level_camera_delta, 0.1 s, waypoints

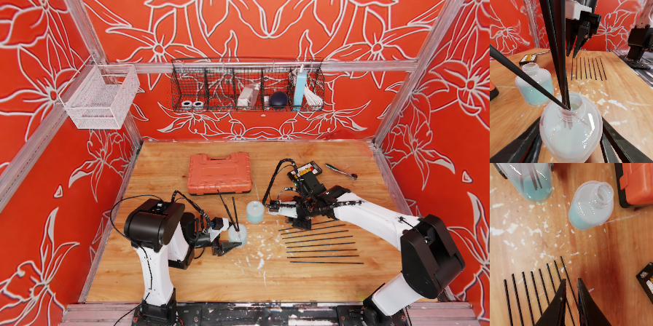R 149 795 420, -38 90 22, 12 -19 98, 16. L -35 834 380, 96 17 22, 22 0 -98, 68. Camera 877, 0 76 65, 100 0 0

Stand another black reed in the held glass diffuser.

R545525505483478464501 L500500500500500500492
